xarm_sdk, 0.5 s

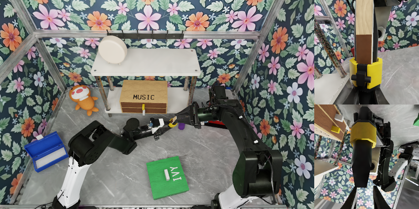R 325 -140 256, 13 91 -39, -95 0 -30, 25. L 359 -114 148, 24 -97 7, -92 -25 -31, 21. Camera -130 -44 883, 64 -1 -76, 0 -100 1
right.set_servo_cartesian([325.2, -139.8, 255.7, -142.2, 60.3, -56.2])
right.set_gripper_position(222)
left.set_servo_cartesian([359.4, -113.9, 147.6, -76.6, -71.4, -178.9])
left.set_gripper_position(189)

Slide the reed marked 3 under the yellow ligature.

right.set_servo_cartesian([307.3, -147.5, 263.2, -146.1, 60.7, -58.3])
right.set_gripper_position(493)
left.set_servo_cartesian([357.2, -114.9, 149.3, -75.4, -70.5, -180.7])
left.set_gripper_position(91)
